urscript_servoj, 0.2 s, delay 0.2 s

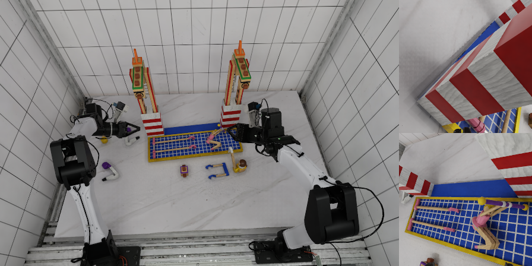R joints 9 87 61 -12 -29 19, 409 -159 177, 59 58 -56, 27 -80 -54, 53. L joints 12 135 104 -47 65 34, 498 250 81, 26 -87 -42, -61 -48 62, 0. Camera -99 -2 933, 55 -2 -83, -4 -100 0
servoj([0.1567, 1.5201, 1.0579, -0.2145, -0.5026, 0.3355]) # right
rq_move(111) # right
servoj([0.2088, 2.3478, 1.8091, -0.8189, 1.1306, 0.5872]) # left
rq_move(255) # left

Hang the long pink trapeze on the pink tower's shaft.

rq_move(110) # right
servoj([0.2068, 2.2621, 1.7343, -0.9725, 1.0520, 0.8377]) # left
rq_move(200) # left
